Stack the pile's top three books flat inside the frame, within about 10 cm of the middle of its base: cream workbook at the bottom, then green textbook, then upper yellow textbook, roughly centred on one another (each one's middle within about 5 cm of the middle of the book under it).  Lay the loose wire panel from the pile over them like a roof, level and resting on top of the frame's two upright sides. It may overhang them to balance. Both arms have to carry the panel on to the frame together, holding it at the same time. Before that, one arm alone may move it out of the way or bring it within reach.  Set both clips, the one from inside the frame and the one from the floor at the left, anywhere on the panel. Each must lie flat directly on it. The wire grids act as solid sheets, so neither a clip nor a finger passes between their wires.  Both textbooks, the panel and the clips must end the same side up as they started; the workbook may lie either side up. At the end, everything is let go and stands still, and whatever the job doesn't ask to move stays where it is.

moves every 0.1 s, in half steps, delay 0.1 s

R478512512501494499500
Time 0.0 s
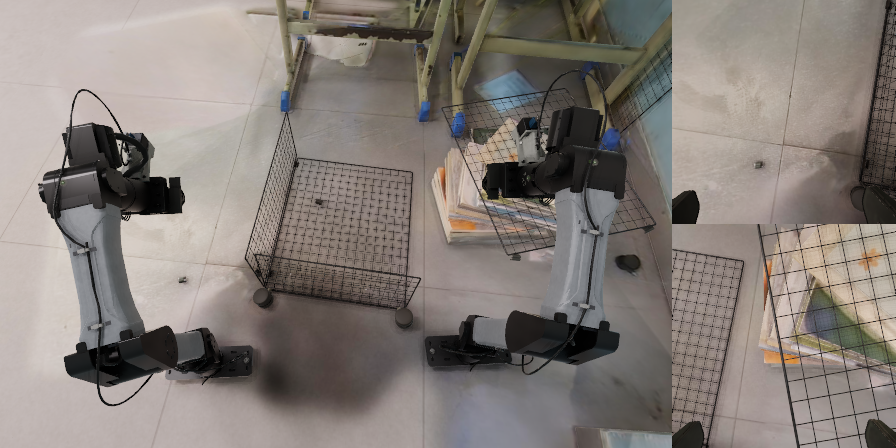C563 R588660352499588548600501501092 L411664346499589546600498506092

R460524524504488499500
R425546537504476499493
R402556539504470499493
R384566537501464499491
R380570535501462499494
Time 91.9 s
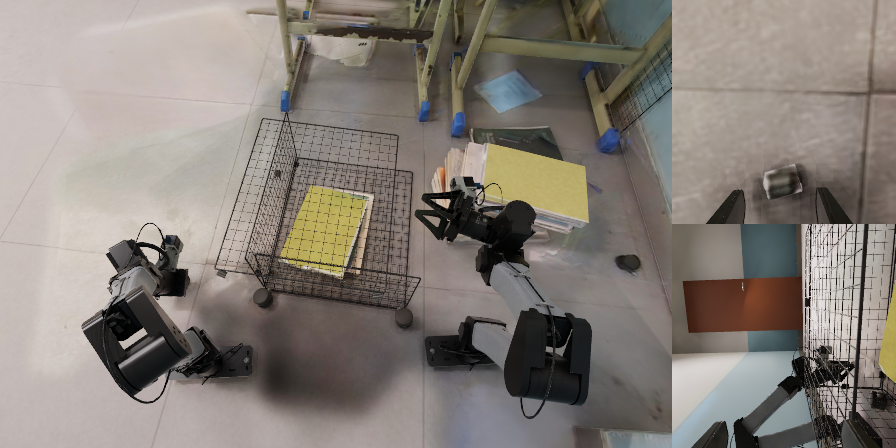C563 R545673348408500539498600497065 L398739327501594534600501494041

L506512500
L503508503
L503506503
L504506504
L504506504
L503506503
L503506503
L503506503
L503506503499500499484
L503506503499500499484
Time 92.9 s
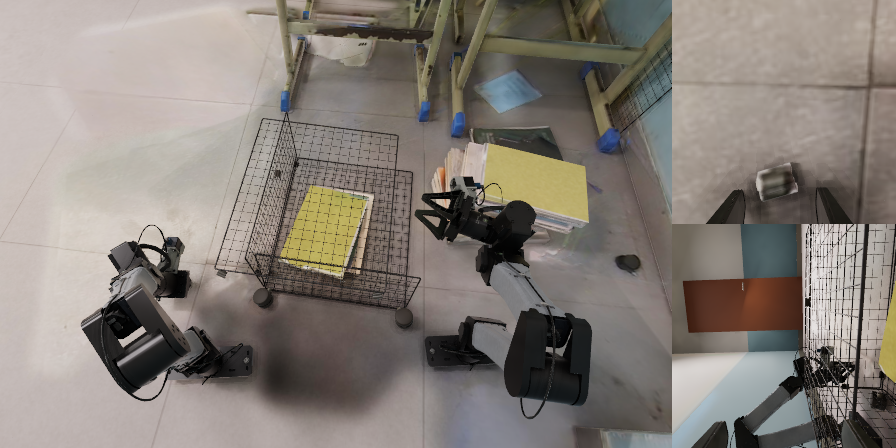C563 R545673348408500539498600497065 L398740327502594533600500494037

L503504503499500499477
L501504501499500499484
L500504503499500499482
L500504503499500499483
L506478497496500496483
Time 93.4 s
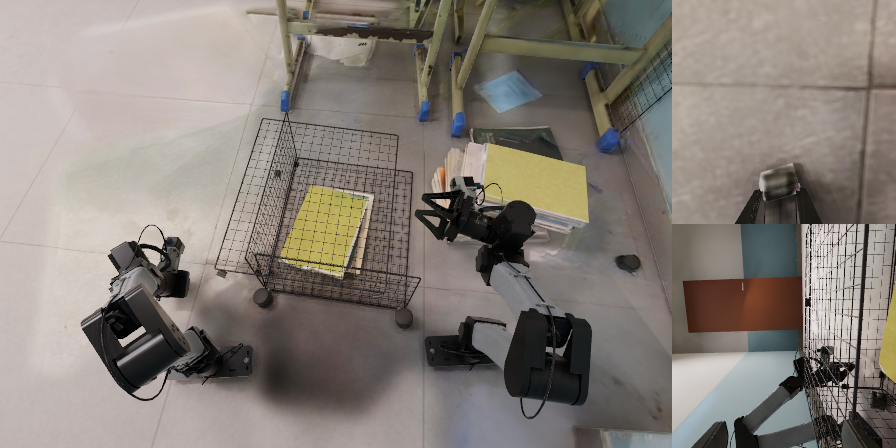C563 R545673348408500539498600497065 L398740327502594534600500494019

L512450492492500494490
L509410519
L496376561505504506490
L502354593511510509490
L519352597510512507490
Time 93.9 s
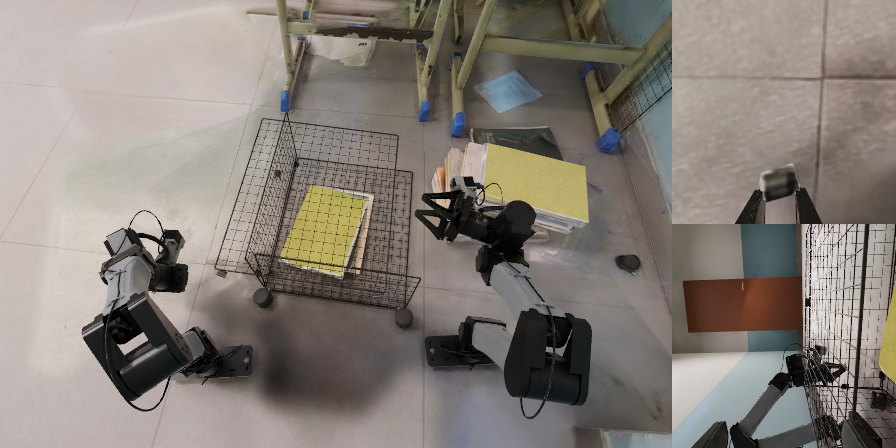C563 R545673348408500539498600497065 L402728327508597525599494492019

L539354589508514506490
L555358577505512506490
L573362561507512504490
L584364553507512504490
L597376552508512503490
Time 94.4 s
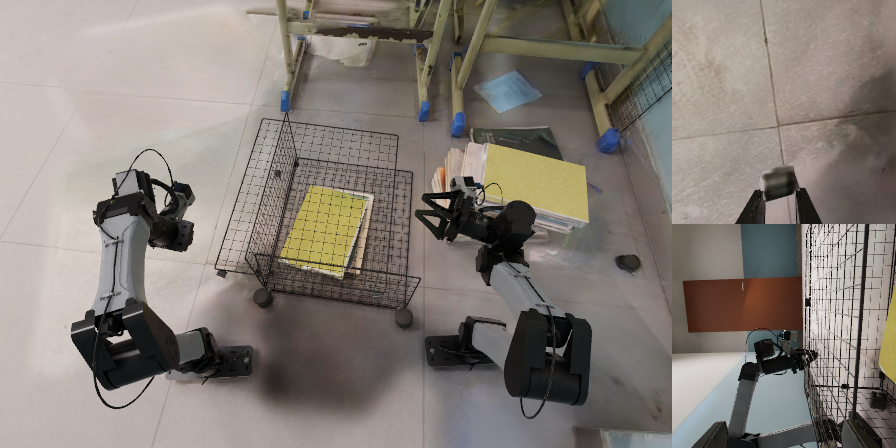C563 R545673348408500539498600497065 L414700341509597524597497477018

L607386559508512503490
L618406562507514502490
L625418567508514500490
L633440570508514500490
L637456574508514500490
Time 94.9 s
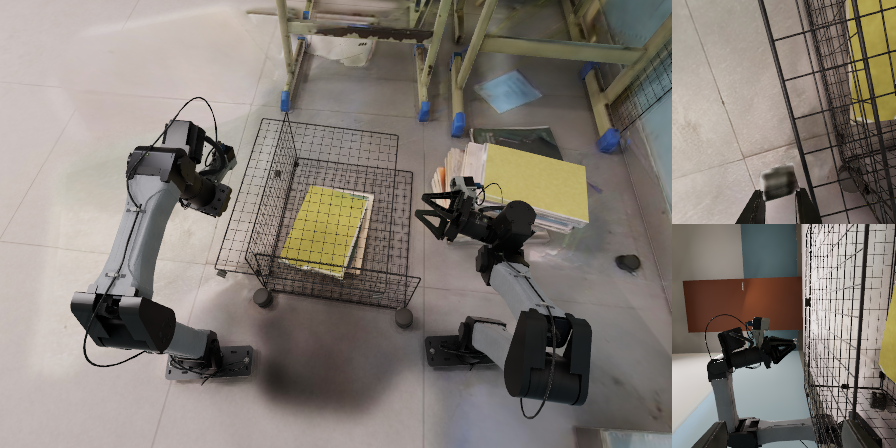C563 R545673348408500539498600497065 L440681353512596525592498461018

L645476562507512499490
L651488551509510497490
L642492529509510497490
L631492517510508496490
L603496511509504495490
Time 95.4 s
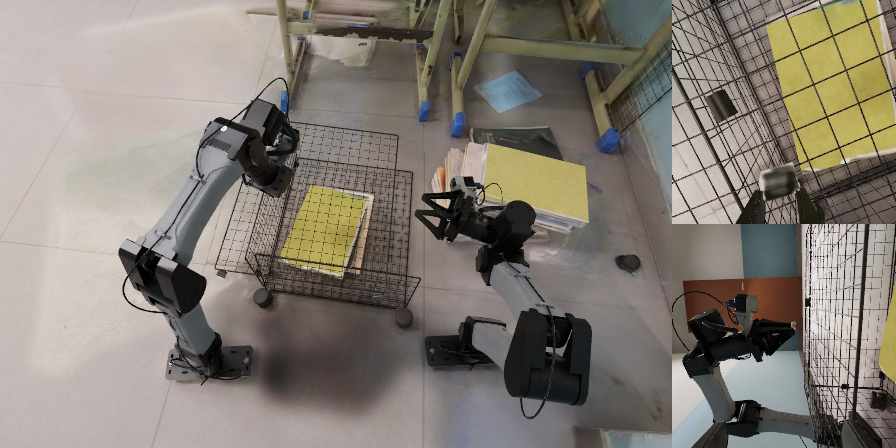C563 R545673348408500539498600497065 L471681362516596525586499448018

L583500510509504495490
L552512509507502496490
L535518508507502496490
L514530498
L501540486497502503490
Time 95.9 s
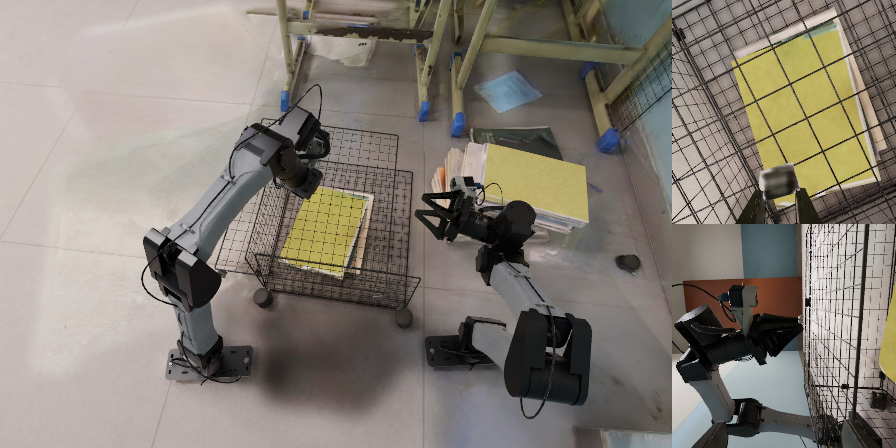C563 R545673348408500539498600497065 L485685365519594528584499445018

L498518486
L499500487
L499500487
L499500487
L499500487
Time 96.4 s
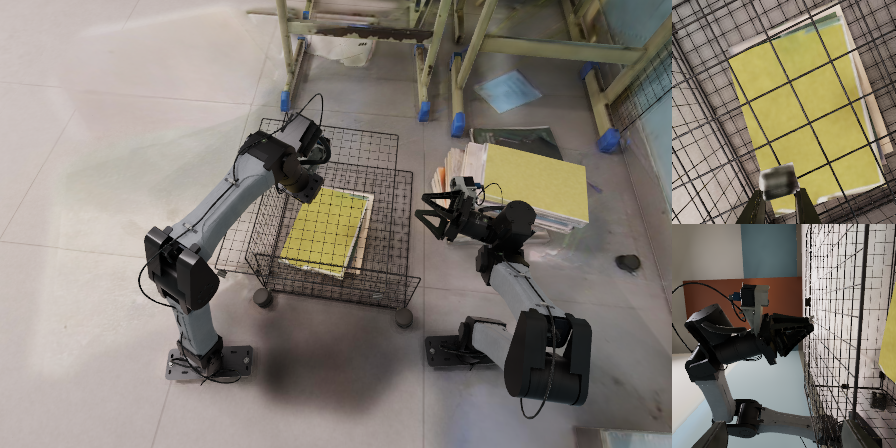C563 R545673348408500539498600497065 L485689364519594527584499445018

L499500487
L499500490
L500500492
L500500494
L502500496
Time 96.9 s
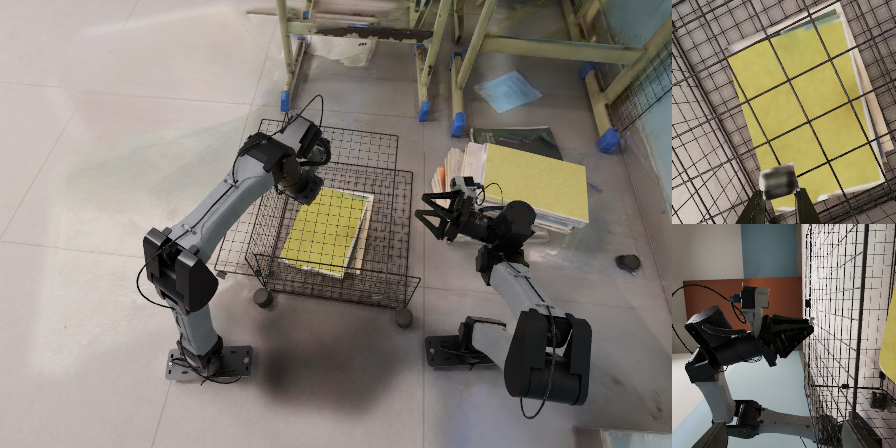C563 R545673348408500539498600497065 L484689364519594528584499445018

L502500496
hold
L500496497500500500514
L499496499
L499494499499500501518
L496492504500498500507
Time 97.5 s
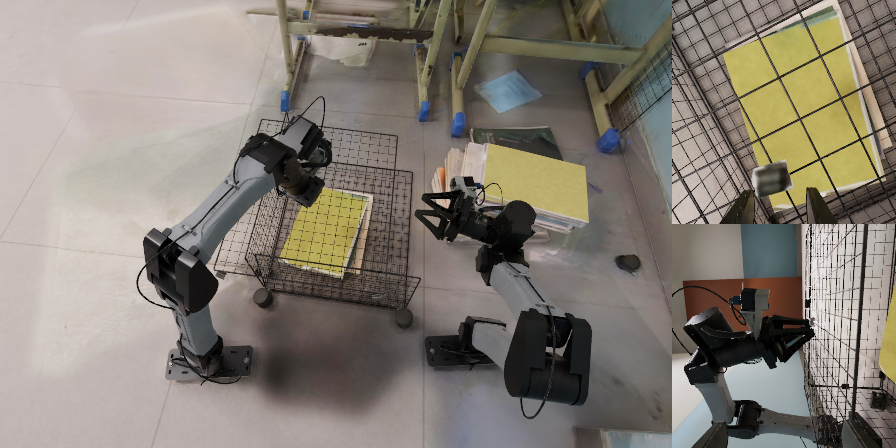C563 R545673348408500539498600497065 L485689362519595527583499444032

L494476505500498500506
L494462505
L490430498509498495506
L489404497519498488505
L481396482529498481500
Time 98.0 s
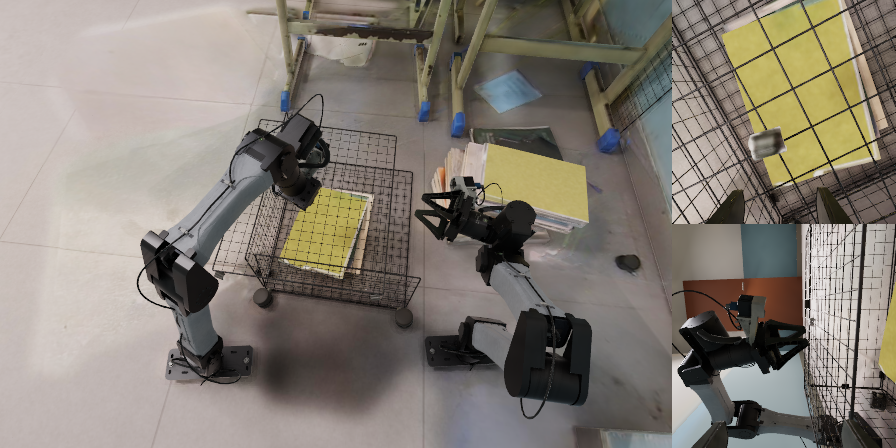C563 R545673348408500539498600497065 L482686358516596522583499444042

L475384474541498473500
L470404465535498476500
L469436463523498484500
L484472485512498492500
L497488503506498495500
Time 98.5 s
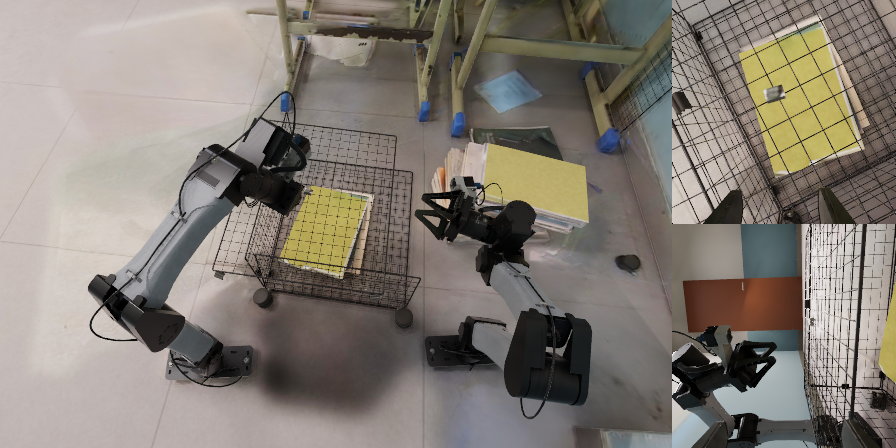C563 R545673348408500539498600497065 L477670350526589538583499444043

L504490513504498496500
L502486514507498496500
L504486516507498496500
L502486514507498496500
L502488511
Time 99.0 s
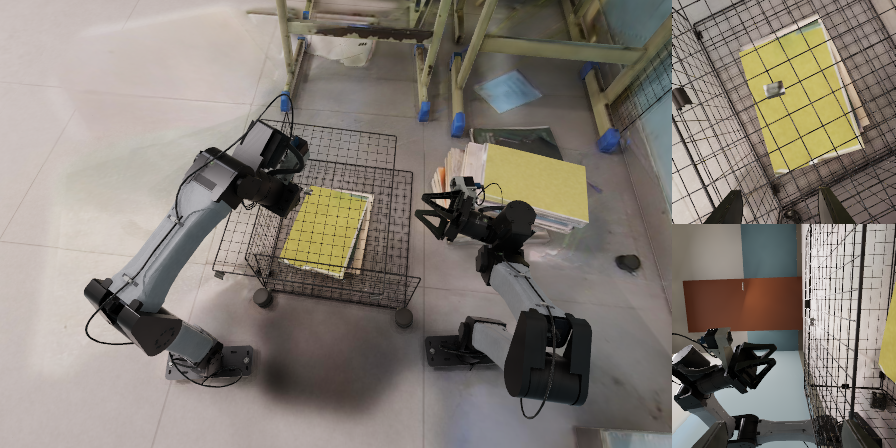C563 R545673348408500539498600497065 L476670350526588538583499444043

L500490508
L498492507
L500492506
L500494503
L500494503
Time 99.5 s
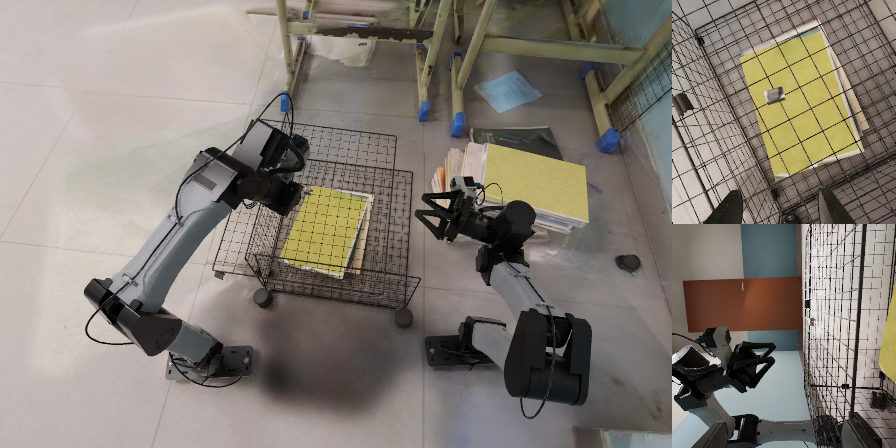C563 R545673348408500539498600497065 L477669351527588540583499444043

L500494503
L500494503
L500494503
L500496503
hold
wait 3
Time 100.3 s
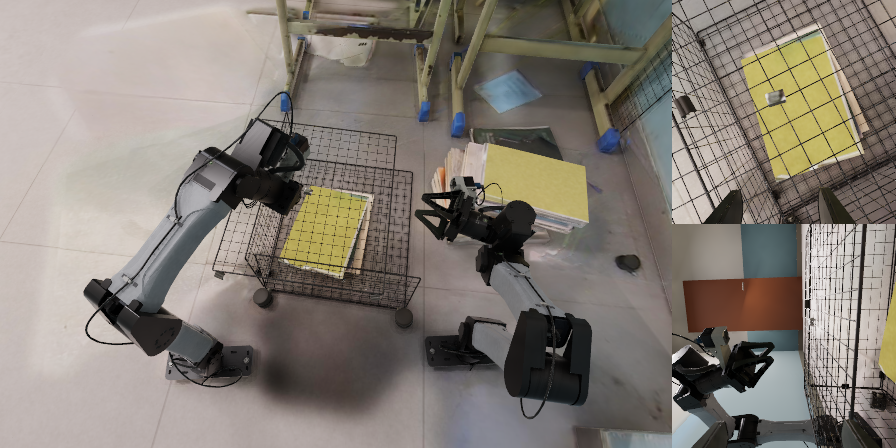C563 R545673348408500539498600497065 L477668351527587540583500444043

hold
hold
hold
hold
hold
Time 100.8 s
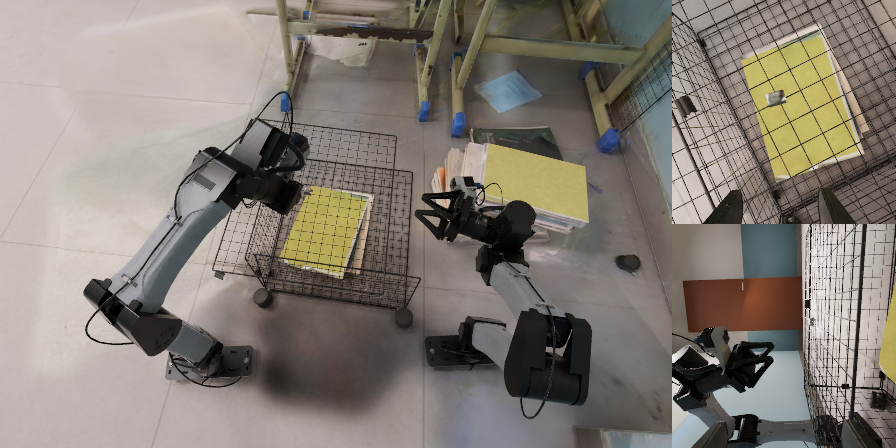C563 R545673348408500539498600497065 L477668351527587540583500444043

hold
hold
hold
hold
hold
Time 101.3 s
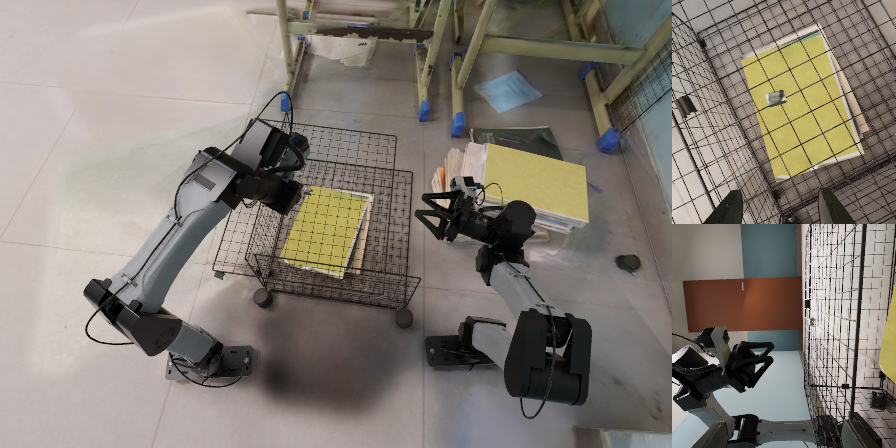C563 R545673348408500539498600497065 L477668351527587540583500444043

done
